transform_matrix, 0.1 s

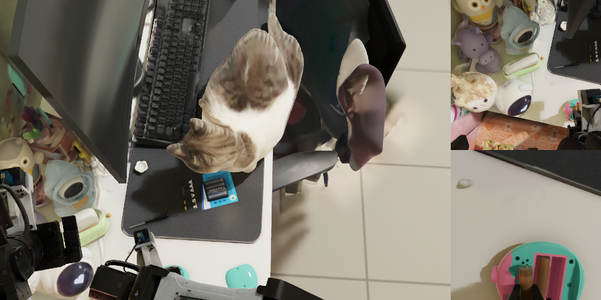R 235 123 42, 35 -4 -94, 11 -99 8, 10. L 275 278 307, 48 -1 -88, 2 -100 2, 95. Camera -2 30 1101, 43 -7 -90, -15 -99 0
right matrix: 0.930 0.108 0.352 0.235 0.129 -0.991 -0.038 0.123 0.344 0.081 -0.935 0.042; gripper: 0.010
left matrix: 0.877 0.020 0.479 0.275 0.027 -1.000 -0.006 0.278 0.479 0.018 -0.878 0.307; gripper: 0.095

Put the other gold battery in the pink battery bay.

right matrix: 0.915 0.035 0.403 0.237 0.040 -0.999 -0.004 0.111 0.402 0.020 -0.915 0.061; gripper: 0.006
left matrix: 0.877 0.020 0.480 0.275 0.027 -1.000 -0.007 0.278 0.479 0.019 -0.878 0.307
